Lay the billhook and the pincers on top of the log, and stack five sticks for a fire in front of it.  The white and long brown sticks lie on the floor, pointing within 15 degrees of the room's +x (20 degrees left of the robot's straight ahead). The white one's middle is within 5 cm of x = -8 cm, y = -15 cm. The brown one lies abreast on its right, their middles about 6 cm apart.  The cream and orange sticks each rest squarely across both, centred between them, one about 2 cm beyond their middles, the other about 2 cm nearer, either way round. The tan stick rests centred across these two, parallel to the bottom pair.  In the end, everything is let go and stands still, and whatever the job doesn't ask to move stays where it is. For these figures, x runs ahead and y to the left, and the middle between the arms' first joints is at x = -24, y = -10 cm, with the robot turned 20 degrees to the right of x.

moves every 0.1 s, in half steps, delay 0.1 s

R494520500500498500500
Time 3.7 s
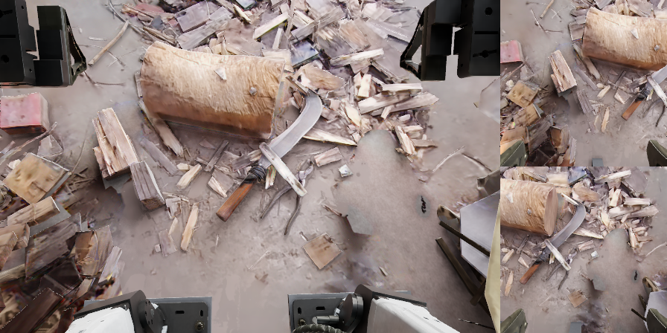C568 R553561308498588547600502502093 L444559306497587549600502504093

R487540501500494500500
R477578502498488499500
R466596503502480499500
R458612510505470497500
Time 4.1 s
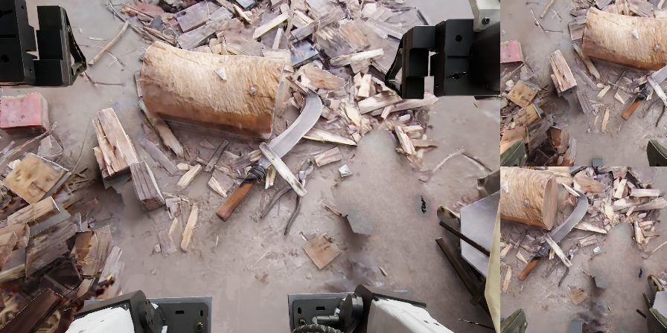C568 R552571307496591542600503504093 L444559306497587549600502504093

R456618517509464496500
R454622525511456497488
R449624530513452497488
R448622532515448500478
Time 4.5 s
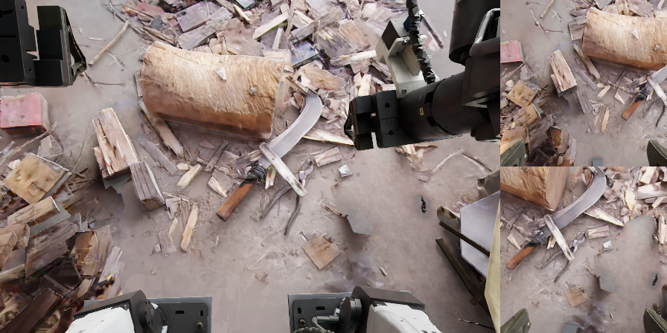C568 R546595306491593536598502520085 L444559306497587549600502504093

R446620533515448500484
R445626535512448501476
R443632535510448503484
R442634532512452503485
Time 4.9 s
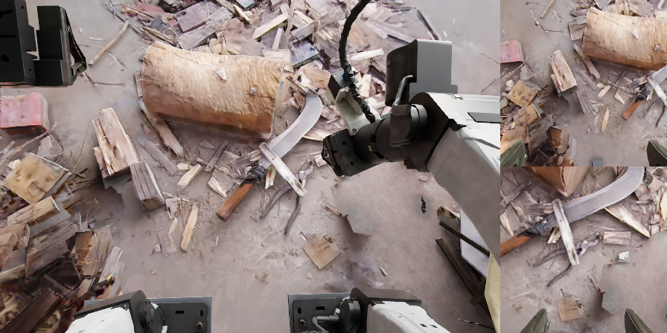C568 R539619306484594531591502542055 L444559306497587549600502504093

R441632534512456503493
R445620537515466504500
R449608544515476504500
R459578545517486507500
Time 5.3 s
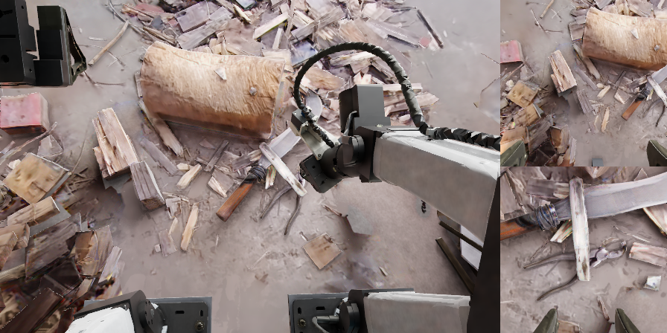C568 R532643307479595525581503558045 L444559306497587549600502504093

R465554545517490507500
R476522535515494506500
R482506522511496507500
R485500509505496505500
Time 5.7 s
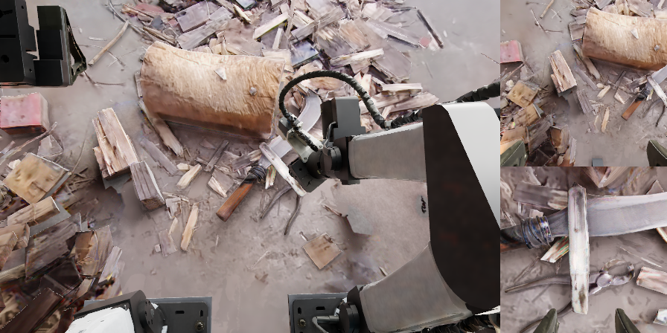C568 R529652312478593530579499561045 L444559306497587549600502504093

R486502498
R487504493497498505500
R488504491497498505500
R488506491497498505500
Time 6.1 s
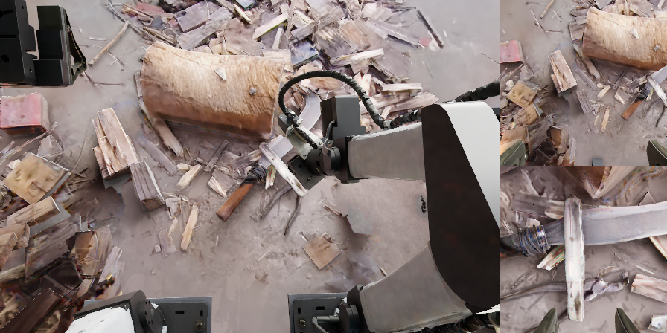C568 R528651314477592532579498562045 L444559306497587549600502504093

R490506491
R494504492
R497502495
hold
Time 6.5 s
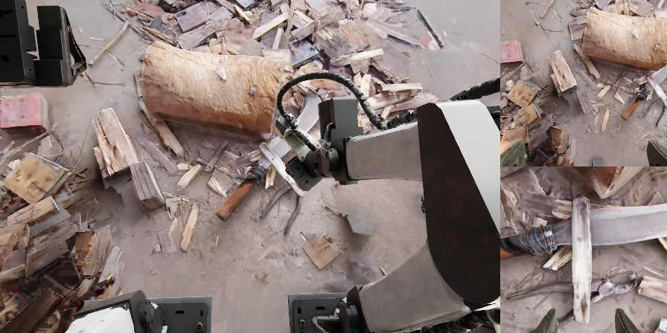C568 R527652313475592531578500563045 L444559306497587549600502504093

hold
hold
R497518503
R492538508
R484564514499498498500
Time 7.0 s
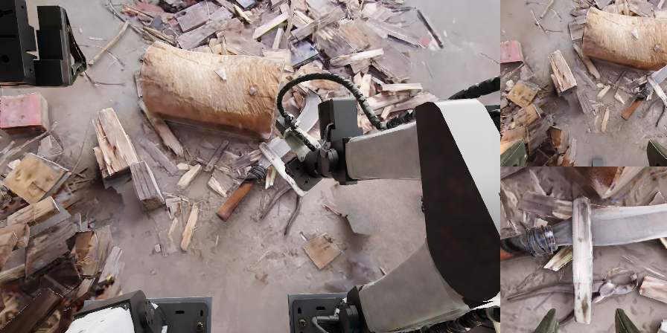C568 R526654313475592530578501562045 L444559306497587549600502504093

R480578522
R483566535507500498500
R487546550513502499500
R493522558517504498500
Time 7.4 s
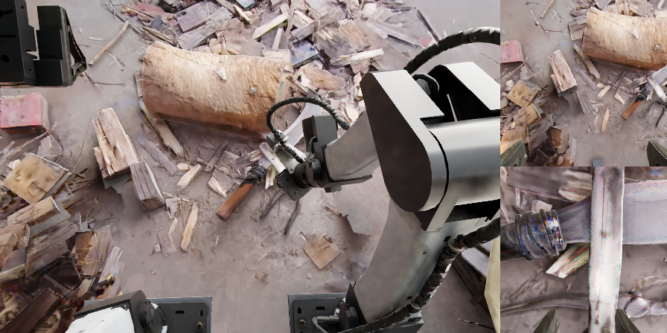C568 R523667310474594523577506564045 L444559306497587549600502504093

R493516556517502498500
R493518558517502498500
R493522558518500496500
R493522558518500496500
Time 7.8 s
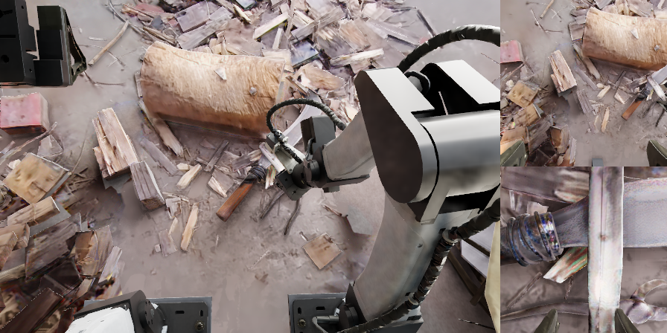C568 R523668310474594523578506562044 L444559306497587549600502504093

R491522558518498496500
R491522558518498496500
R491522558518498496500
R493522558518498496500
R491522558518498496500
R491522558518498496500
R491522556518498496500
R491522558518498496500
R491522558518498496500
R493522558518498496500
R491522556518496496500
R491522558518496496500
R500500500500500500500
hold
R500500500
hold
R502482509506498500500
R504462516511496497500
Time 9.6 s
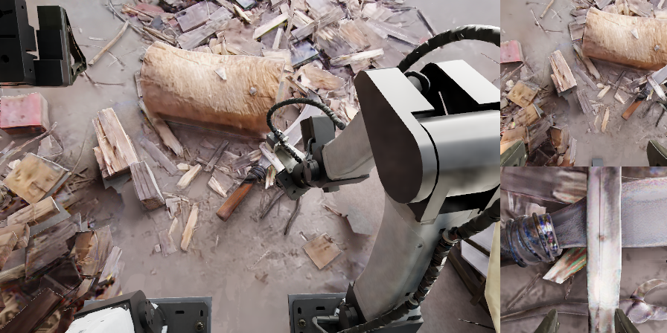C568 R523668311474594523579506561044 L444559306497587549600502504093

R505470528515496498500
R503480542518496496500
R505492536513496497500
R504494530511498497500
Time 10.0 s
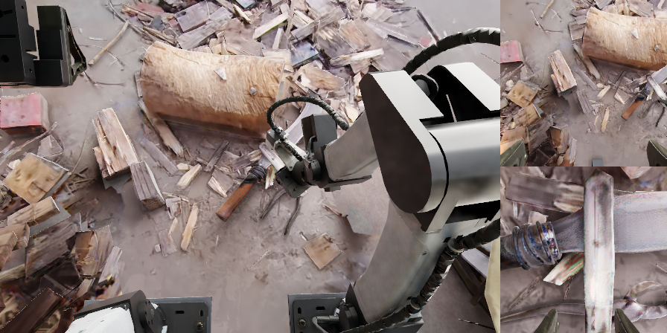C568 R523665312474593527578504562044 L444559306497587549600502504093

R506496524507498496500
R505498520505498495500
R506498518505498495500
R506498516505498495500
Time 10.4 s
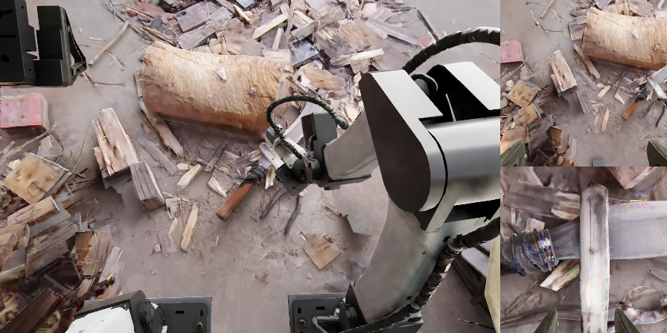C568 R523665314474592529578503562044 L444559306497587549600502504093

R507498514
R508500510
R507500506
R503500503
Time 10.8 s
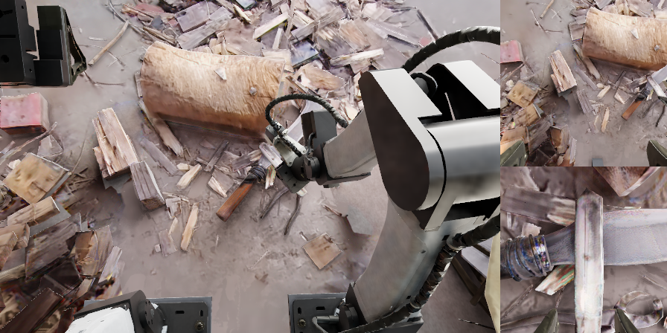C568 R523665315475592530577501564044 L444559306497587549600502504093

hold
hold
hold
hold
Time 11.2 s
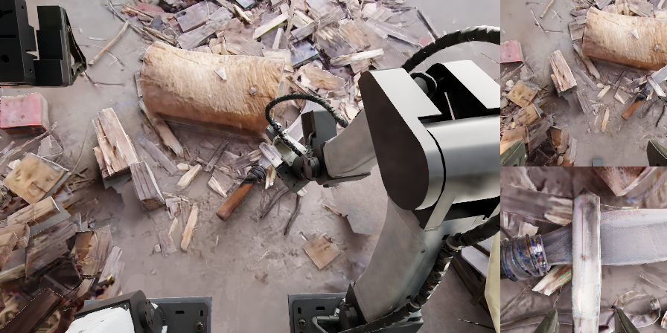C568 R523665316475592530577500564044 L444559306497587549600502504093

R497512503
R494526509498502501500
R493532511
R493528511
R491516510
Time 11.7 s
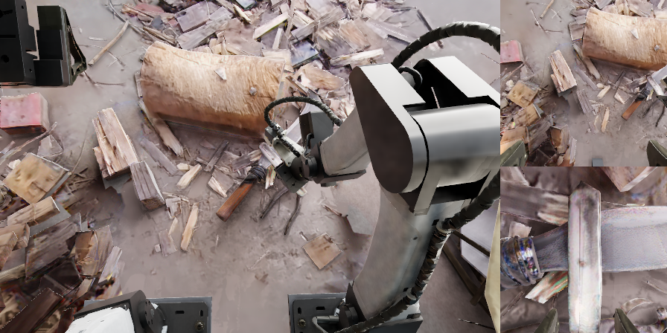C568 R523669316476593529577501563044 L444559306497587549600502504093

R491510510
R492506508
R493504502
R494502500
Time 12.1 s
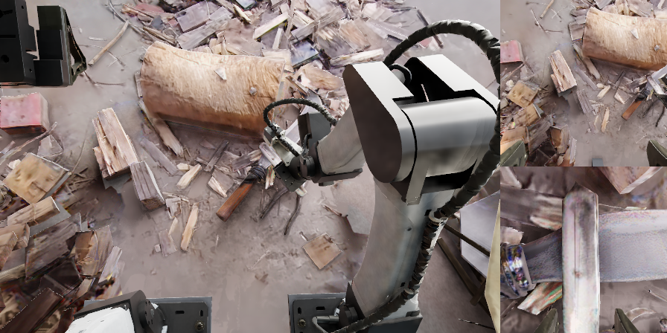C568 R523671318476592530577500563044 L444559306497587549600502504093

R494500498
R494502498
R494502498
R494502498
hold
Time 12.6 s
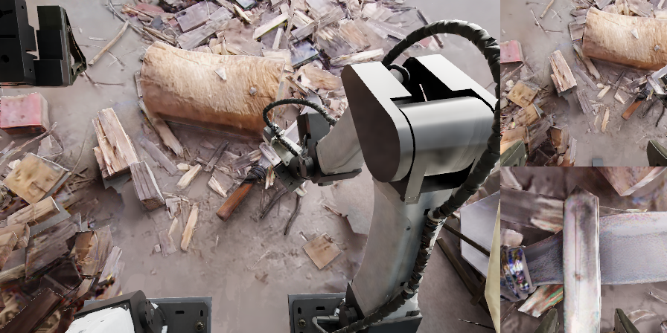C568 R522671318475592530578500563044 L444559306497587549600502504093

hold
hold
hold
R500500500500500500460 L511520499500502500500
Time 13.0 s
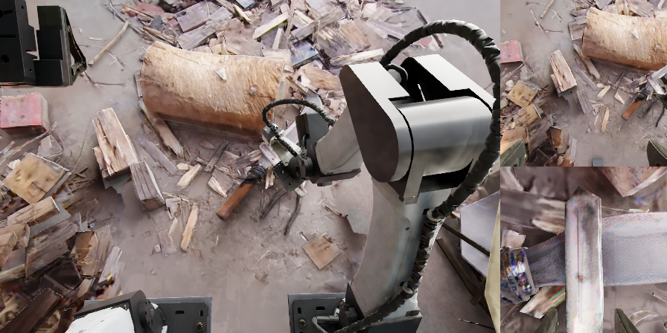C568 R522671318475592530578501563044 L444559306497587549600502504093

R501500498500500500460 L519538497500506500500
R500500500500500500476 L539574494502512499500
R500500500500500500476 L551590495506516500500
R500490500500500500476 L563608498511524499500
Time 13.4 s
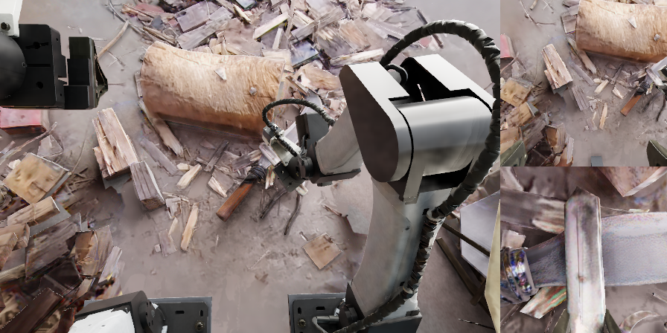C568 R522671318475592530578501563024 L448570304500589545600501499093

R500480500 L564612507515528500500
R500456500 L567614514517532498495
R501432498 L570614516519538497495
R502390499500504500490 L573610519522542495487
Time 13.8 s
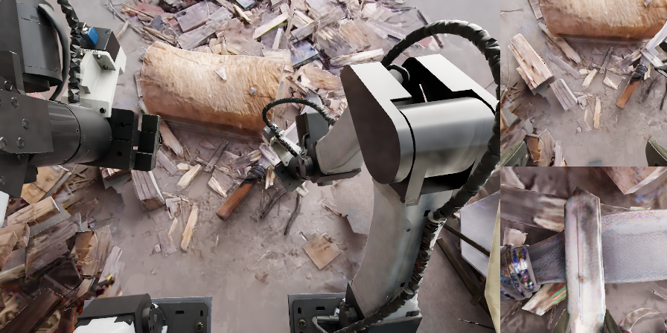C568 R522670317475593529578501563024 L458593300507590543599500484090

R507362496498510499490 L577610520522544494489
R536374456489522495490 L581610521523546492483
R567398418481532493490 L583610524523546492488
R598458379473540491490 L583612524523544492484
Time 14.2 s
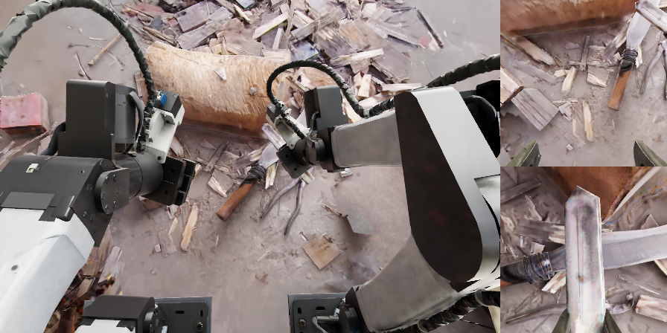C568 R523649319477591534581498559024 L469616297518589542593498463070

R620508352468544489490 L585612524523542492490
R614534350470538490490 L585610529523538490492
R601532367477528492490 L586606533526534488500
R574516408489514495490 L583596545526526488500
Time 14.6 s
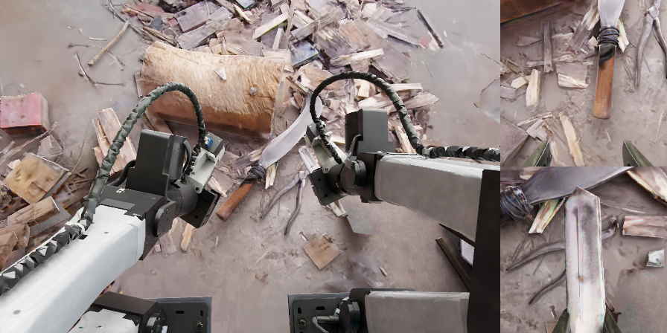C568 R541648300488596526592501538024 L480640294527589535583496445056

R554506438 L581584553528518487500
R528502464501494498490 L567550567530508487500
R508500477500490500490 L553526572530500487500
R497496487502490501490 L535496565528496489500
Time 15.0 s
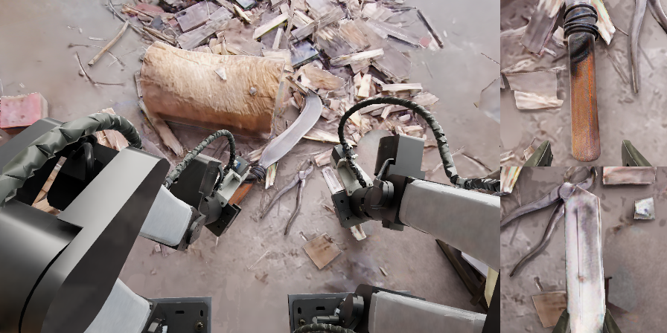C568 R550650291492597524595500532024 L489659294533589533576496435055

R494496490501492502490 L524484556521496491500
R494496490 L515482537514496493500
R494496490 L509490521507498496500
R494496490 L505494512
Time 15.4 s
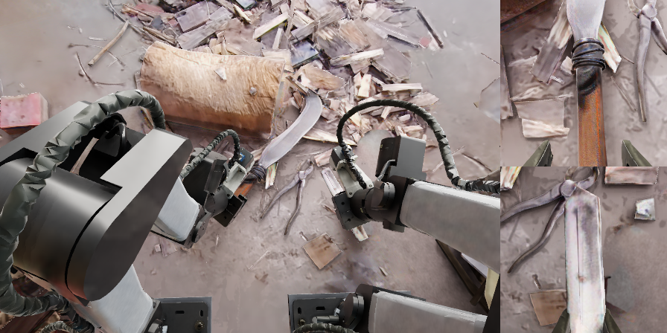C568 R550650290492597524594500535024 L493658300535584541577499436055

R494498492 L504496509
R495500495 L502498507
R497500495 L503500505
hold
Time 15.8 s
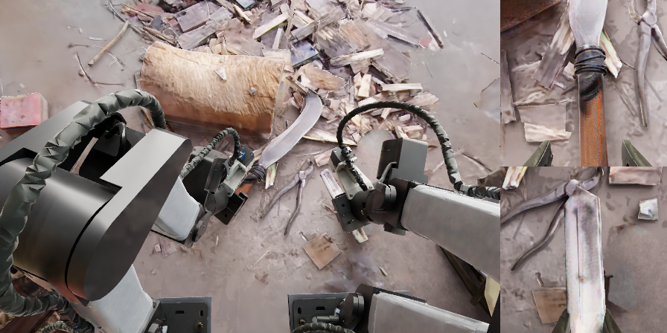C568 R549650289490597524593501536024 L493658302536583542577499436055

hold
hold
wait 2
L511516507
L521530514
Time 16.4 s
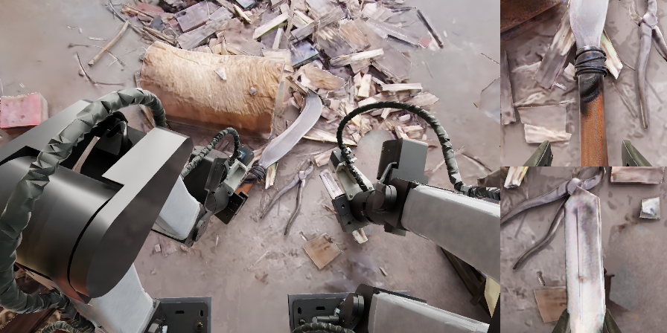C568 R549650289490597524593501536024 L493658302536583542577499436055

L535552524
L541560534
L536552536504496499500
L528540536507496498500
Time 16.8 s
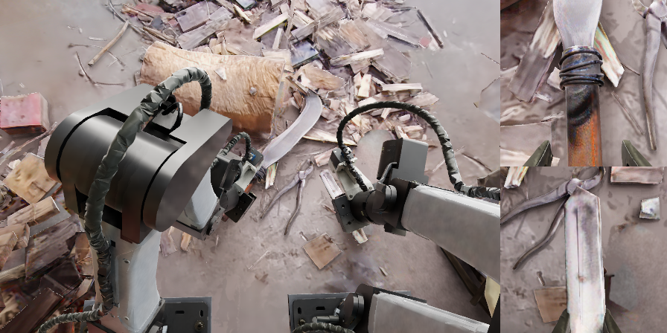C568 R549649289490597524593501536024 L498668304535585539576498435055

L517524529507496498500
L512518524505496497500
L507512514
L506510508
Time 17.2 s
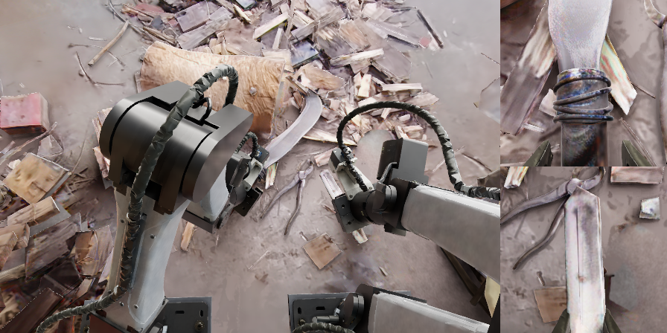C568 R549649289490597524593501536024 L502673309536584542577499436055

L501506502
L501504498
L499502498
L497502497
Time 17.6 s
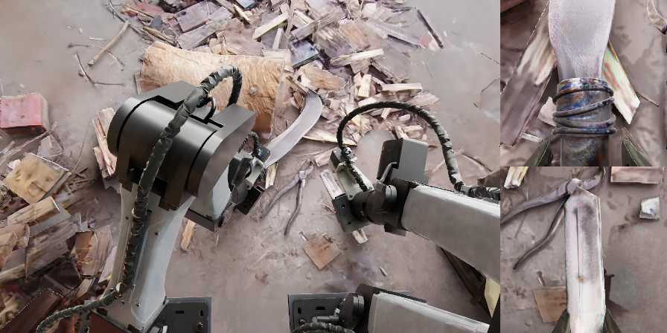C568 R549649289490597524593501536024 L503674310536583542577499437055

L497502497
L497502497
L497502497
L497504497
L497504495
L497502497
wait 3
L499500498499500502460
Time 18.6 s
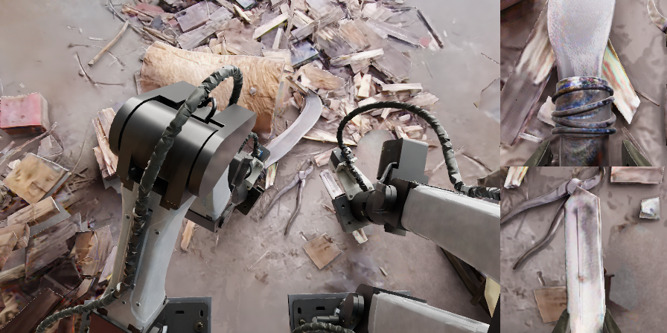C568 R549649289490597524593501536024 L503674309536583542577499437055

L499500498499500502460
L499500498499500502465
L501500498500500500472
L501500498500500500472
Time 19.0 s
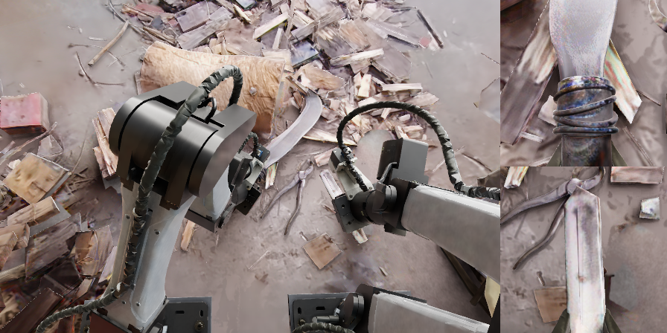C568 R549649289490597524593501536024 L502674310536583543577499437029

L501500498500500500472
L505496497500504500490
L509492498501508498490
L515486498502512499490
L521480499505518497490
L525476498505524497490
L532472496505528495490
L537468493506532493490
L541464492508536492490
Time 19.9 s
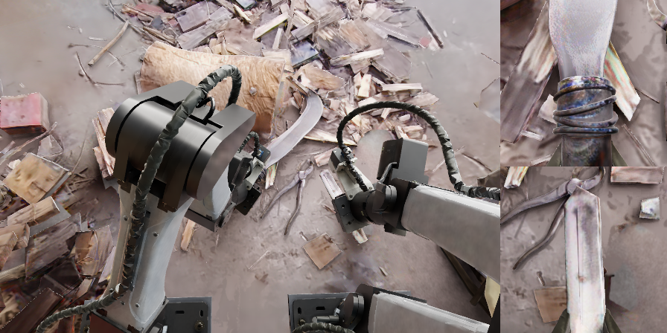C568 R549649289490597524593501536024 L502673309535584542576500435029

L543458493509534488490
L547450494510532486490
L548436500515526481490
L549422509519522476490
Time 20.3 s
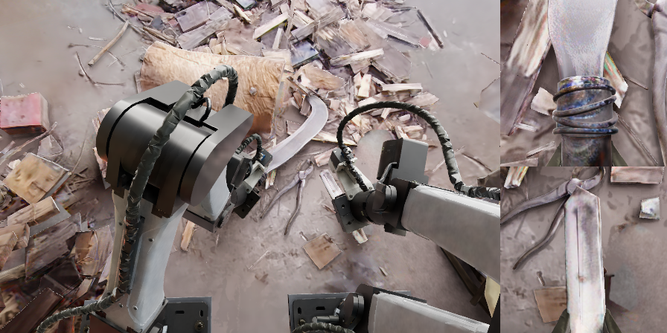C568 R549649289490597524593501536024 L502672306536585538572501431029

L553402518524518471490
L556382531530514466490
L558354540532510465490
L559336544532506465490
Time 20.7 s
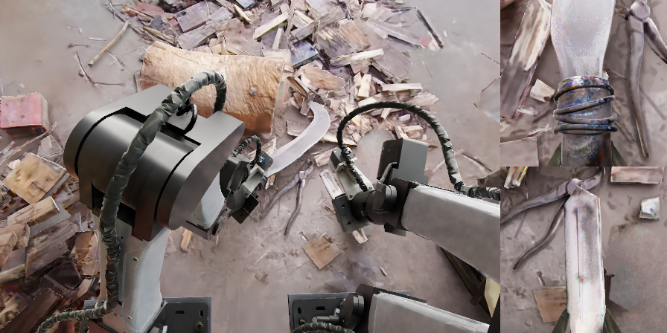C568 R549649289490597524593501536024 L502666303538584538570500429030

L558316546531506467490
L562296562536504466490
L560292570538504467490
L555300566535502470490
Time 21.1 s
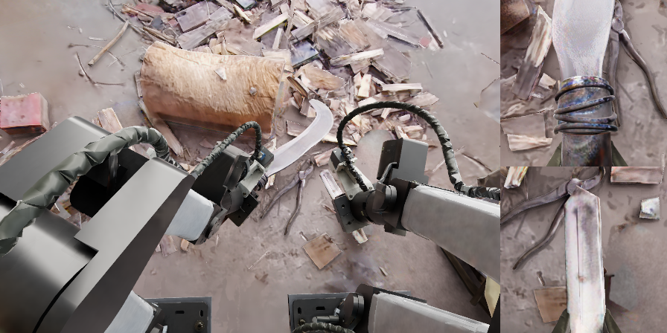C568 R549649289490597524593501536024 L501648299539584537571498430029

L552326563530504473490
L547346558528504474490
L546370560529504475490
L549380565534504474490
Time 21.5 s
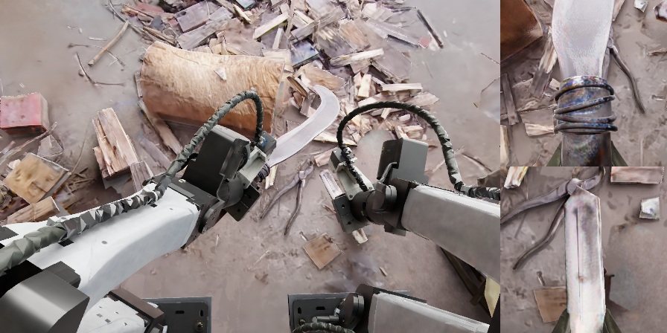C568 R549649289490597524593501536024 L500639298538586535572497430029

L555384574539506471490
L562380587544504468490
L570374597549506463490
L572370604553504462490
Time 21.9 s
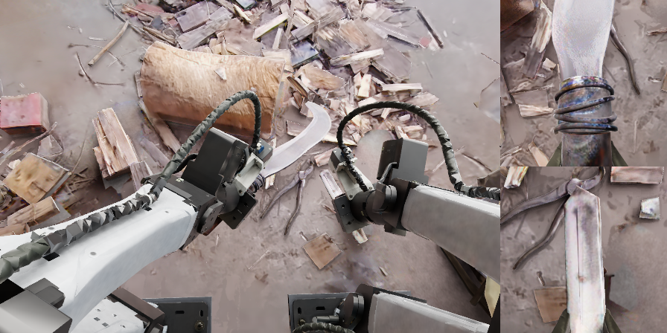C568 R549649289490597524593501536024 L498640293534590528572495431029

L573368606554506460490
L573368606554506460490
L570374601551506462490
L564394585546506467490
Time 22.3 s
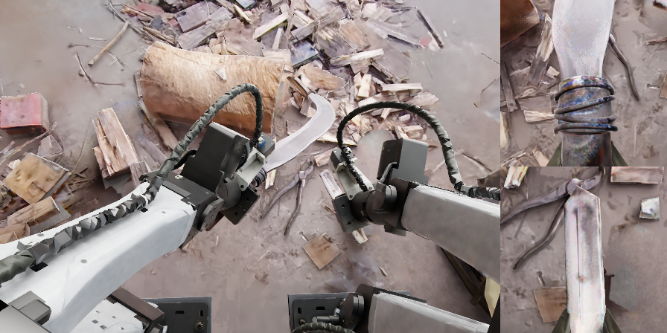C568 R549649289490597524593501536024 L500635297536587533572496430029

L553422566536506472490
L535450547528504480490
L522470535520500487490
L515476529517500490490
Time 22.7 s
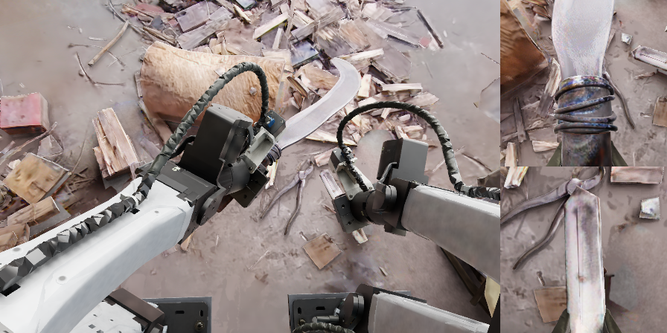C568 R549649289490597524593501536024 L505627303546579540570497428029

L513480528517500492490
L512480526514500493490
L511484521512500495490
L509490515509500496490
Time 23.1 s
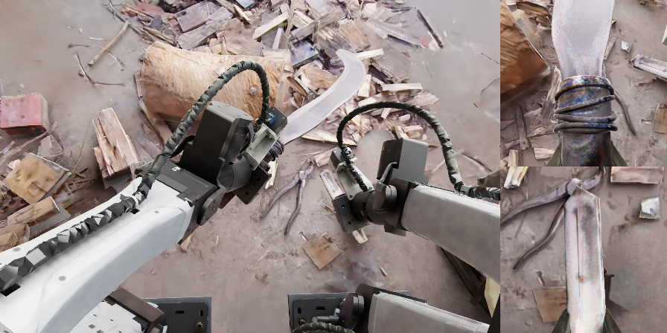C568 R549649289490597524593501536024 L506625305547577543570498428029

L505494512507500498490
L502496509
L500498506
L501498504
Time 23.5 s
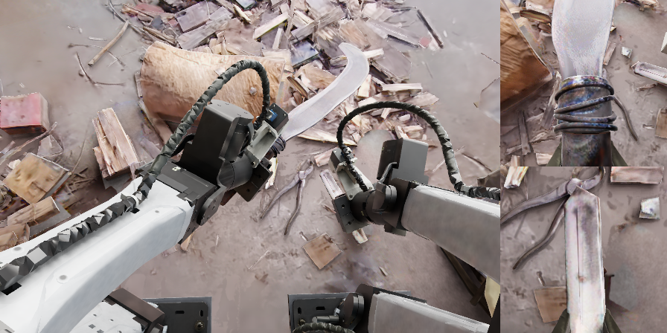C568 R549649289490597524593501536024 L507624306548575545569498428029

L503498505
L503498505
L500498506
L500496506
L500494506
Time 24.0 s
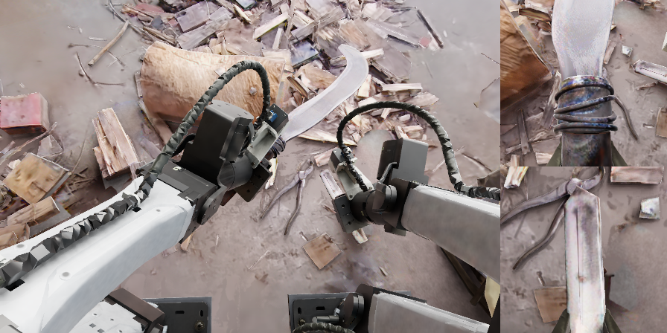C568 R549649289490597524593501536024 L507625306548576545569498428029

L503494505
L503494505
L485494517
L468494527504496499490
L438496546502494499490
L416496559502490499490
R476504496 L401496571501490498490
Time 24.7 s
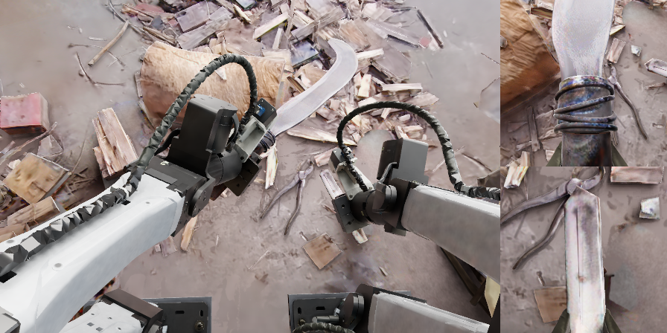C568 R549649289490597524593501536024 L500625310546575547572499430029

R451506489 L399490577501492498490
R407510477 L405482578501498496490
R375512471502506501490 L412480576502500494490
R355514468502512501490 L416484569498502491490
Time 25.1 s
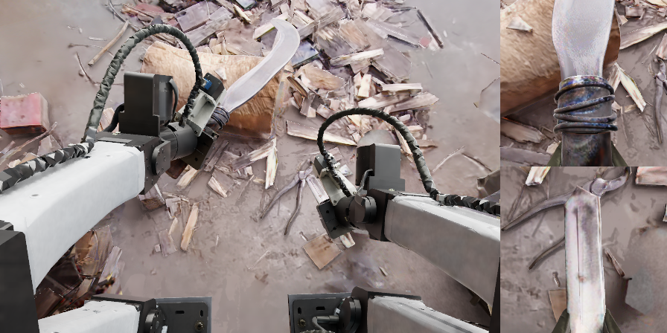C568 R539651286489597523591501541024 L479627323537577553581502441029

R351514469504522501490 L418490561494504490490
R351518475506530502490 L415496554492504490490
R353526478506534502490 L416500552491504487490
R381558497508536502490 L433524542491508485490
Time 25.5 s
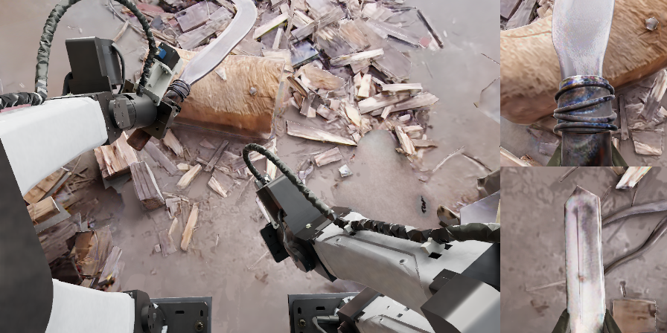C568 R514654276489597520588500548024 L460626337530576557584506447029

R405586514513534507490 L450546532490512483490
R449594520511530507490 L489564510491514481490
R471582523513522507490 L519568492491516479490
R467550531515514512490 L537548487495516478490
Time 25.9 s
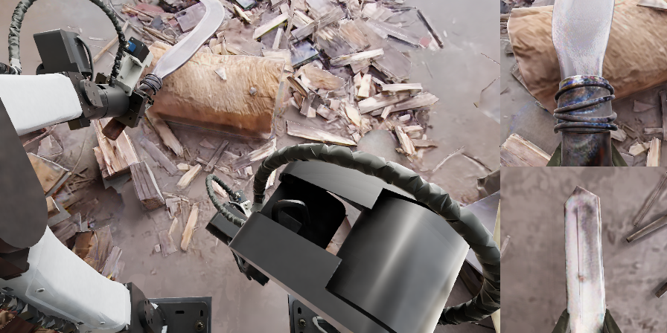C568 R504669273496598519592497538024 L446635344527579555586506450029

R463536532515508512490 L540528490499516479490
R471524525512504509490 L540514490502514478490
R481520518509502506490 L541512486500512477490
R489514511508502502490 L542512480496512474490
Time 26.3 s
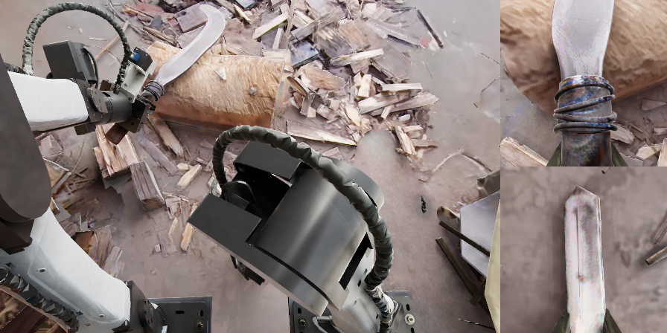C568 R501674276492597523594500534024 L445640345526579556585508448029

R494510507 L543512476494512476490
R498508506 L545512472492512475490
R499508504 L545510472492512475490
R501508502 L543510472490512475490
